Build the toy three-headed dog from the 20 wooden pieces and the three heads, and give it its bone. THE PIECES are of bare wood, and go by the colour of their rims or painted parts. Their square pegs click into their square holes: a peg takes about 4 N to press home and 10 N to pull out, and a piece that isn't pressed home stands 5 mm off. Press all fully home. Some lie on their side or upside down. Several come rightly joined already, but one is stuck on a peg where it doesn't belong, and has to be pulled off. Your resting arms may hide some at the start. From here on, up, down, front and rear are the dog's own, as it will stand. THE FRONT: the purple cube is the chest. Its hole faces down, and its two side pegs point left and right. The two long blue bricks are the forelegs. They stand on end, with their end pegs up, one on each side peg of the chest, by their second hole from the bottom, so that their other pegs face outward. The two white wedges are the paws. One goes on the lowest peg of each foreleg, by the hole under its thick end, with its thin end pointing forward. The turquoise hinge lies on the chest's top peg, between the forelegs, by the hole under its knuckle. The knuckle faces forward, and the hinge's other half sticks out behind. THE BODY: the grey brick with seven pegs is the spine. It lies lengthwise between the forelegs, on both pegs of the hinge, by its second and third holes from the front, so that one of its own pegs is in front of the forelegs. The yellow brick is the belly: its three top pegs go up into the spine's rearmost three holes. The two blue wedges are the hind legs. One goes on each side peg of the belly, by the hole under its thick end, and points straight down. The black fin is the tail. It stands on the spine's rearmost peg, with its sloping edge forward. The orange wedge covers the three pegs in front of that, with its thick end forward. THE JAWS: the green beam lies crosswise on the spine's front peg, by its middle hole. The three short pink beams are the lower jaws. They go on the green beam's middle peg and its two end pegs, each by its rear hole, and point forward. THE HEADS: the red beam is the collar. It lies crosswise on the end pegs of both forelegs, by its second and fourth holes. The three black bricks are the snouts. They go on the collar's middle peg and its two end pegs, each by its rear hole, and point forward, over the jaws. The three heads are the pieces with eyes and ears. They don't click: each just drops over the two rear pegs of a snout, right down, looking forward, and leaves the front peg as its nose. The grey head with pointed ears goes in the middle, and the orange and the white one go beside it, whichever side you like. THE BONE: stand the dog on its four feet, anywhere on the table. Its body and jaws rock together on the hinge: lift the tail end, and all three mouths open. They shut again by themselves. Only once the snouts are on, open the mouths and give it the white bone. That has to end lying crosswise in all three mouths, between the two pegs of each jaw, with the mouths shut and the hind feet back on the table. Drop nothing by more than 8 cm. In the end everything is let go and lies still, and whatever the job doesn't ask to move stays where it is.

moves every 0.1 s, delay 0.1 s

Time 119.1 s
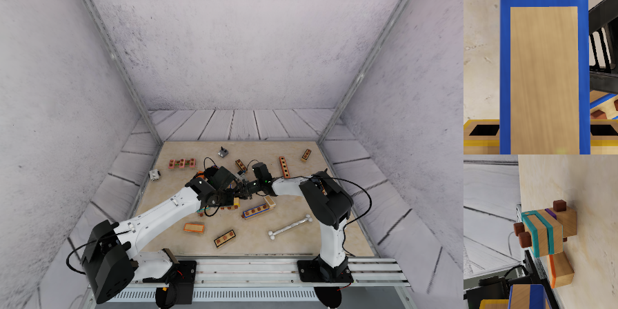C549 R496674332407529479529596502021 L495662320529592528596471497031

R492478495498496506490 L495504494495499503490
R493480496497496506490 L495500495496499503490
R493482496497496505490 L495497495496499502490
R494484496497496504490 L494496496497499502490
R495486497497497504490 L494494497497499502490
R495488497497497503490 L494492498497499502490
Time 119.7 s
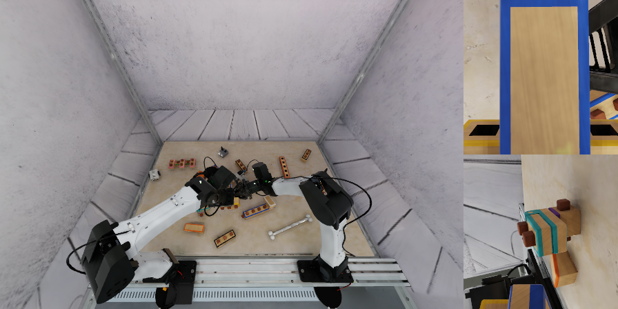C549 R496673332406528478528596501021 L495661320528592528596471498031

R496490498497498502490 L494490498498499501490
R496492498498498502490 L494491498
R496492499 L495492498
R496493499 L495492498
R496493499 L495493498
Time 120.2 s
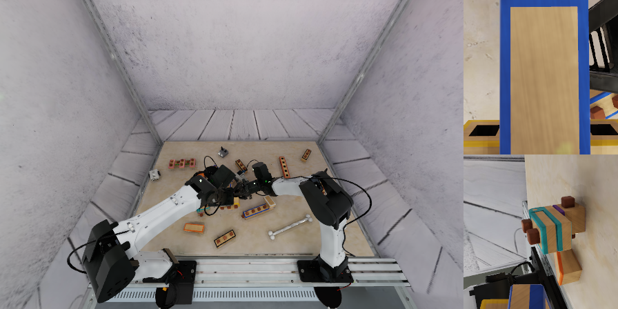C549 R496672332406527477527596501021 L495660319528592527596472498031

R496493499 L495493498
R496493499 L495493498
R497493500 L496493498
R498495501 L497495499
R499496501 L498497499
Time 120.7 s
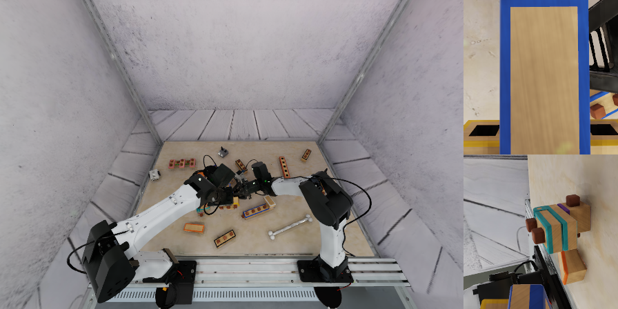C549 R495671332406526476526596500021 L494659319527593526596472499031

R500498500 L499498499
hold
hold
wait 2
R500500500500500500526
R500500500500500500526
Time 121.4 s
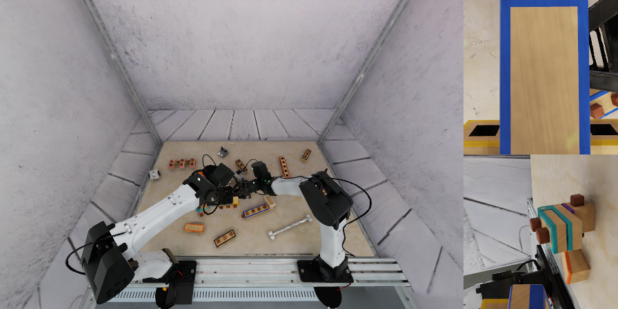C549 R495670331406525475526597499022 L494658319527592527596472499031

R500501500500500500522
R501506502501502498500 L502499502
R502508503501503497500 L503498503
R502508503501503497500 L502498503
R509506504501503497500 L502498503
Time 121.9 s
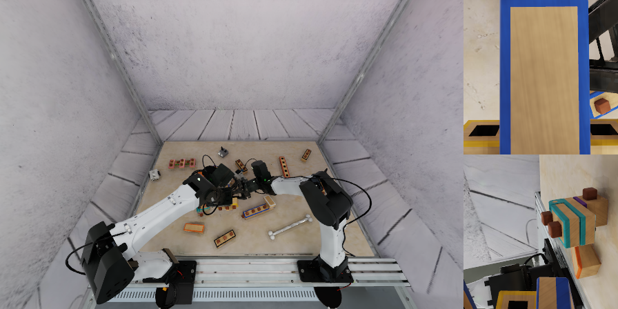C549 R494668331406522473523597499046 L493659318526593525596473499031

R515504505501502497500 L502498503
R521501505501502497500 L502498502
R525498507 L502499502
R525496505
R524495502500499498500
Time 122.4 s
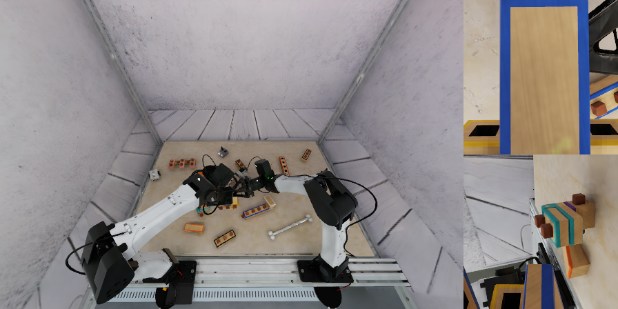C549 R499668334406525476525597501046 L493658319527593526596472498031

R521493499501497498500
R520489499503497498500
R524482496509495495500
R528477493513493491500
R531476492517492488500 L507500502493496498490
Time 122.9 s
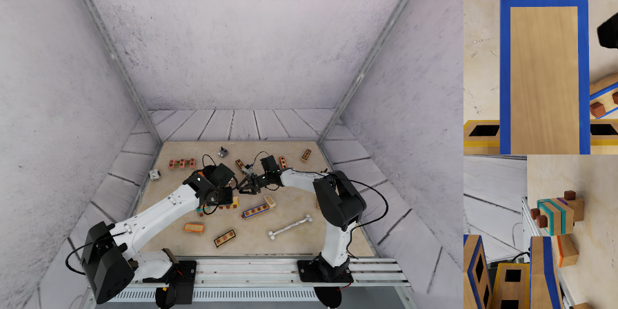C549 R507664336407530477529595508046 L494658319527593526596472498031

R534480490519492485500 L514499505487493495490
R536487486518492483500 L519497509482489493490
R537492486517492482500 L522496509479487492490
R537492487518491481500 L521496506477487491490
R537491489518491482500 L521497503475487491490
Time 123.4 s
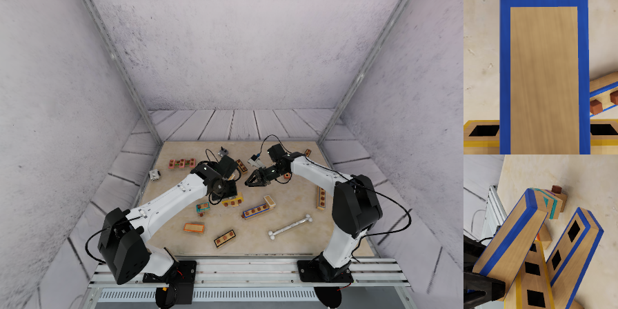C549 R517653336415548481539584537046 L499657324531594517594467511031

R537490489519491482500 L520498501474487491490
R537490490519492482500 L521498500474487492490
R537491490519492482500 L521497499474487492490
R537492492519492482500 L521497499473486492490
R537493493519492482500 L521497499473486491490
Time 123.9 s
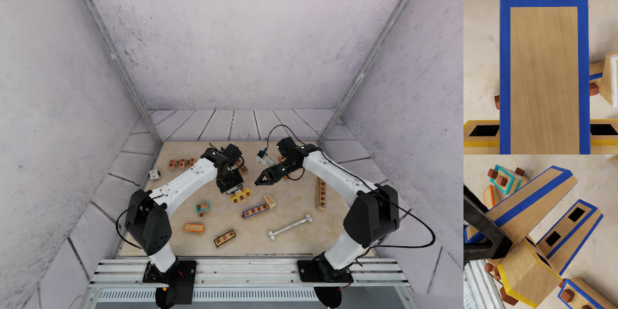C549 R528647335426567490547561563046 L508655329540592500586462534031

R537494494519492482500 L521497500472486491490
R537494494519492482500 L521496500472486491490
R536494495520493483500 L522496499471487491490
R536495496520493483500 L522496498471487491490
R536499496519493483500 L522495498470487491490
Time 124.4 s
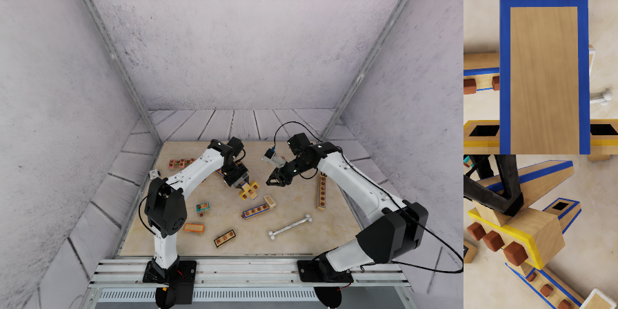C549 R540641334440579506549531581046 L516654334552584485575464556031

R532511497518493482500 L522495499470486491490
R527521499517492482500 L523494499470486491490
R518521501512494487500 L523494500469486491490
R511514503507497491500 L523493500469487491490
R506508504503499495500 L516494497475490493490
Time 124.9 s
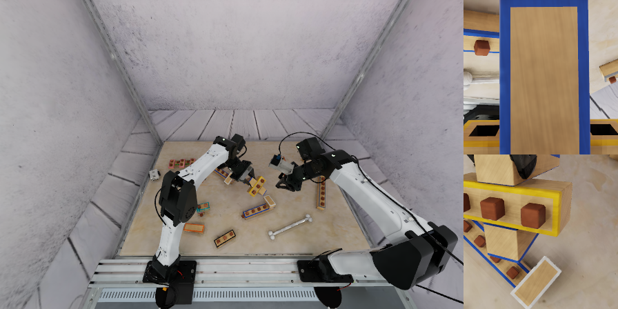C549 R549643333452585521545503589046 L525653338564573474561473574031

R504506502501500497500 L514494497476491493490
R504506499 L514494497477491493490
R503506498 L515495500478492493490
R502506497 L512498499482494495490
R502504498 L511497500483495495490
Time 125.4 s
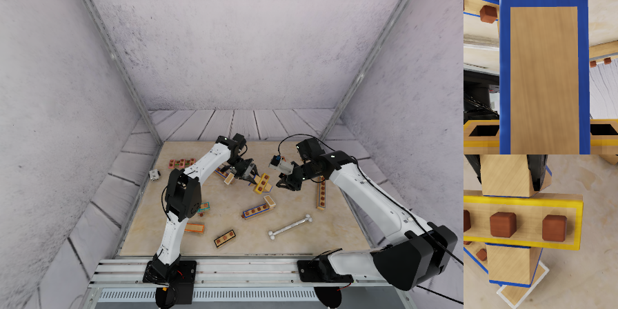C549 R550644334454586523544499590046 L529652340571563469551484584031

R501503498 L510496500484495495490
L511495501484494494490
L511496501483494494490
L512497501483494494490
L509500499484496495490
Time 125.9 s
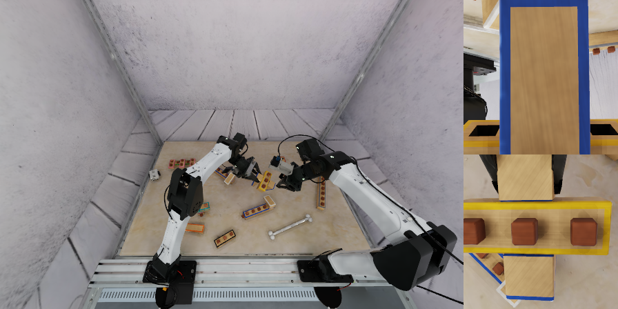C549 R550644334455586523544499590046 L532650341576557468545490589031

L506501498487497496490
L504502496488499497490
L503502495489499498490
L502503495490500498490
L501503495490500499490
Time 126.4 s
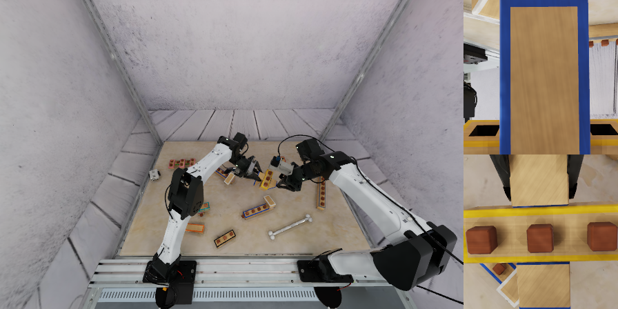C549 R550644334455586523544499590046 L534649342578553468543493590031

L501503495491500499490
L500501496494500499490
L500496497497500499490
L500496498
L499497499
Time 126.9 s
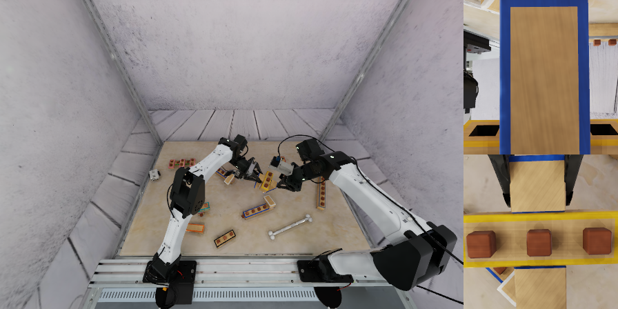C549 R550644334455586522544500590046 L535651341579550463542500591031

L500498500
L500498500
L500498501
L500498501
L500498501
hold
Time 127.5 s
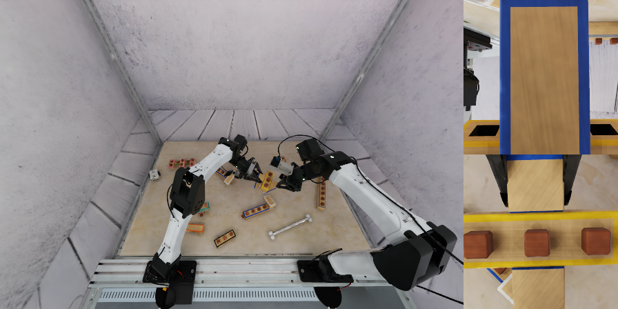C549 R550644334455586522544500590046 L534651341579549463542500591031

hold
hold
R496509503499499499512
R492516505499499499511
R491518507499499499506
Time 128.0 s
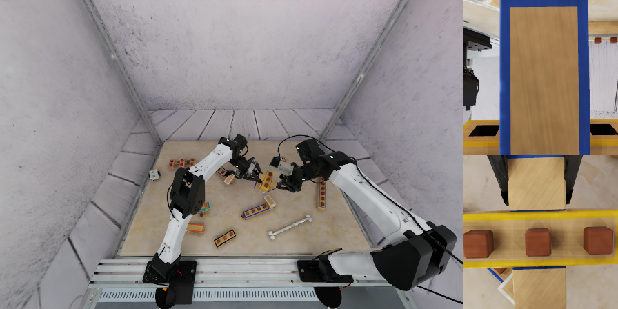C549 R550645334455587522544500590054 L535650341579549463542500591031

R490519509
R491517511
R491515511
R492512511
R493511511
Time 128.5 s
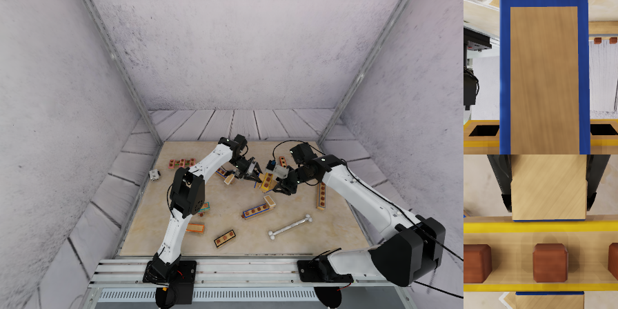C549 R547651334455587520543502590056 L534650341579549463542500591031

R493511510
R493512509
R493512509
R494511509
R495508508
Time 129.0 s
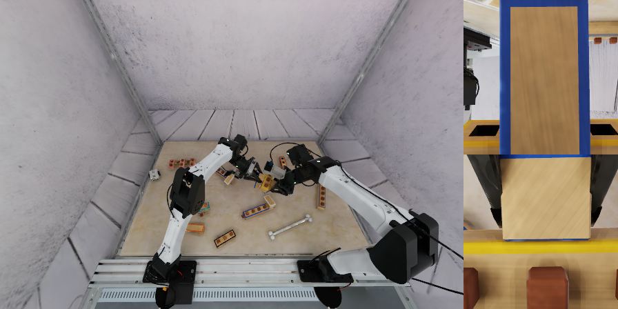C549 R545654335455587520543501590056 L534650341579549463542500591031

R496506507
R497504506
R497504506
R497505505
R498504505
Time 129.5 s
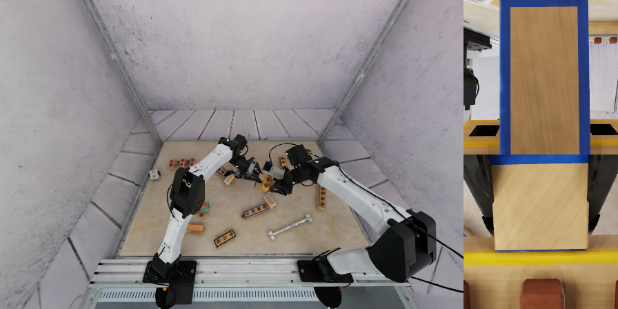C549 R545655336455587521543501590056 L534650341579549463542500591031

R499502503
hold
hold
hold
hold
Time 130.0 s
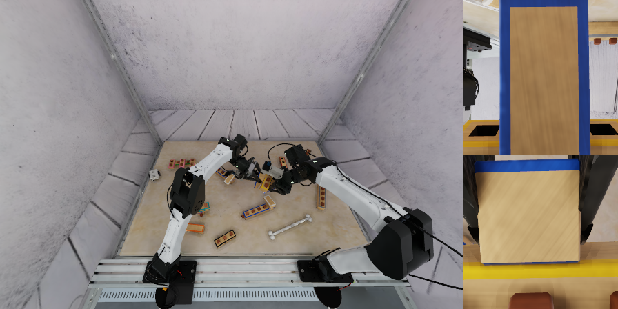C549 R544656337456587521543500590056 L534651341579550463542500591031

hold
R500500500500500500460
R500500500500500500460
R500500500500500500461
R500500500500500500470
R500500500500500500470
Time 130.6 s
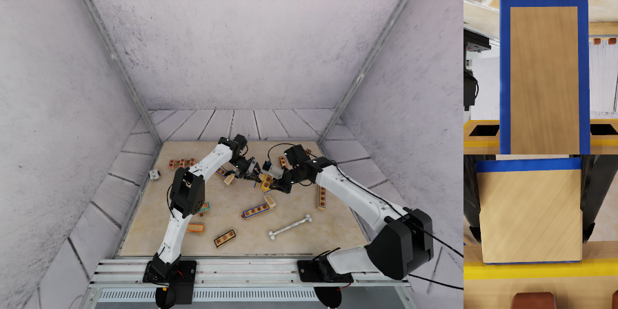C549 R544656337456587521544501590031 L534650341579550464542500591031

R500500500500500500470
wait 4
L500500499500500500514
L500500499500500500507
L500500499500500500505
hold
hold
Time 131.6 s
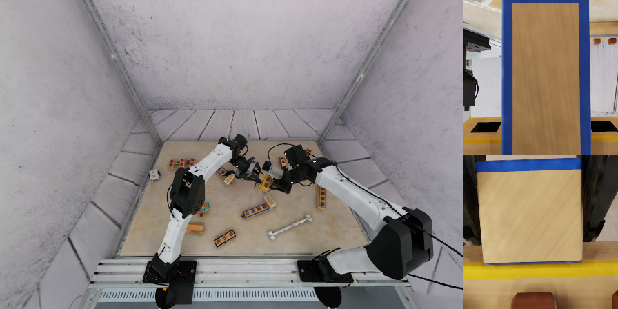C549 R545656337456587521544500590031 L534650341579550464542500591038

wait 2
L495497502
L489494504
L484490507
L482488509
R511503505500499498490 L484492507
R522506510500498495490 L488499503
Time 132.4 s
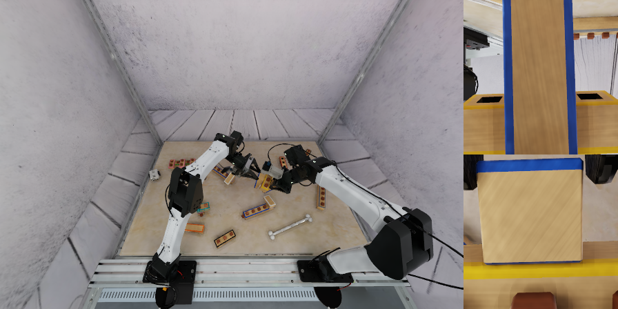C549 R545656337456587521544500590031 L530646344579550466541497591038

R531510513500497493490 L491504501497501502500
R537510516500497492490 L492505502497501502500
R539508515501495491490 L489510506499501505500
R542508514500493490490 L487515509500501507500
R544509512499493490490 L484522510501501510500
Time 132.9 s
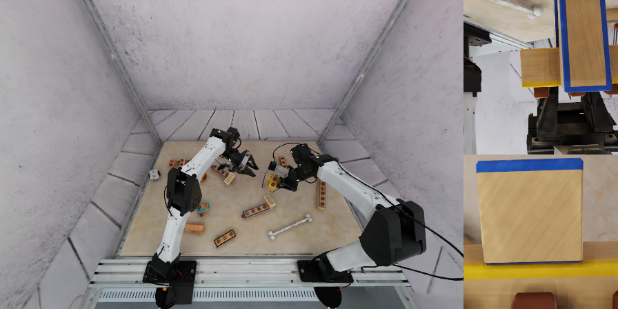C549 R556661341462591518542499591031 L527641345579551466542494591038

R535507508499494492490 L486525507500501511500
R535507504498493492490 L487529507502502513500
R538507502498492492490 L489531507504502515500
R545510503496492492490 L488534508506503516500
R537508501497494493490 L490532506505502514500
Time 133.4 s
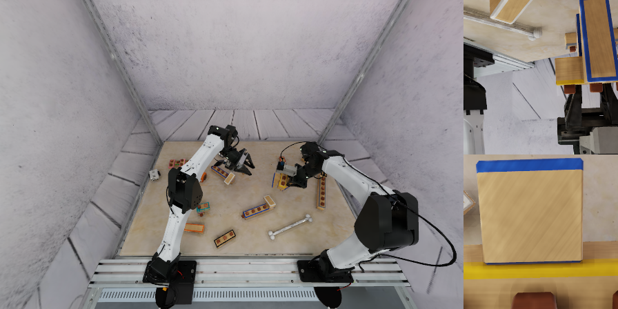C549 R570666346469594515536497593031 L523643347574560469544492590037

R533514497496493494490 L488532508506503515500
R531519495496492495490 L486532511507502517500
R533525494494493495490 L484532512508503518500
R527520494495495496490 L479535515510503521500
R515513493496496497490 L474538517511503524500
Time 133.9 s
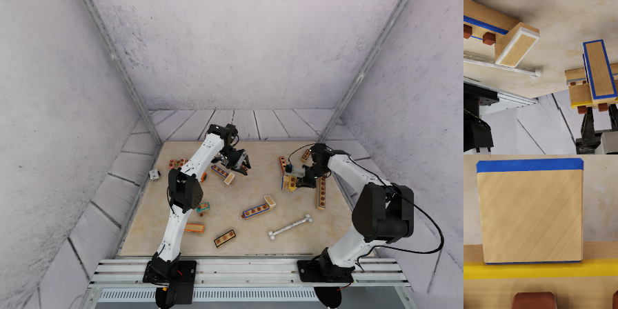C549 R583672347474596510530498595031 L518648350564573476547488588037

R506505494498497498490 L467541521511502526500
R503502494 L463542525511500527500
R503502494 L468538521508500522500
R503502493497500499490 L469538523508500523500
R503502494 L467540526510500524500
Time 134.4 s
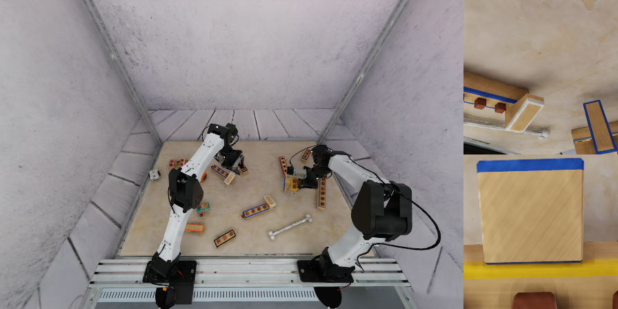C549 R585674347475596509527498596031 L510654355545588487551487585037

R502501494 L473543528513501526500
R502501495 L480544528515503527500
R501501495 L481544528515504528500
R501501497 L480544528515504528500
L476545526512503528500
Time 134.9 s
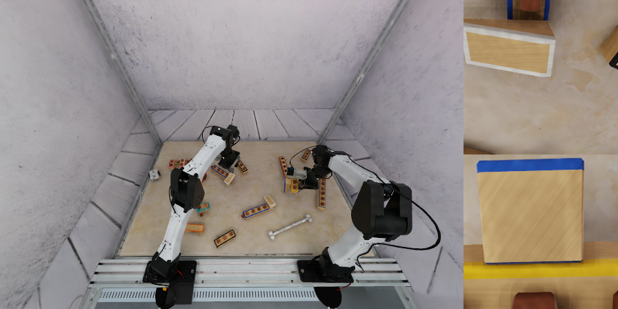C549 R585674345476597507526499596031 L502663363522597502555486582037

L472543524509502527500
L472537523508501524500
L478531517505501519500
L481528514504501517500
L483526512503501516500
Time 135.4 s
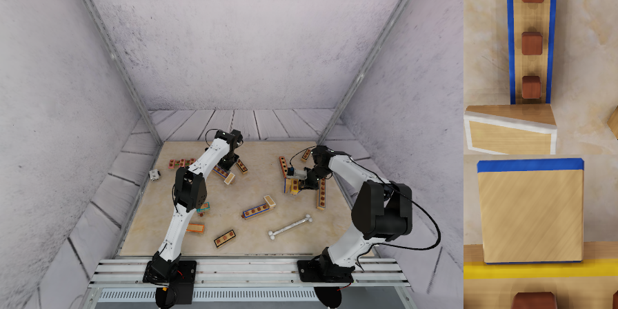C549 R585674345476597507527500596031 L496670369501599512558490580037

L483526511502501516500
L484526509502501515500
L485524509502501514500
L486522509502502514500
L487522509502502514500
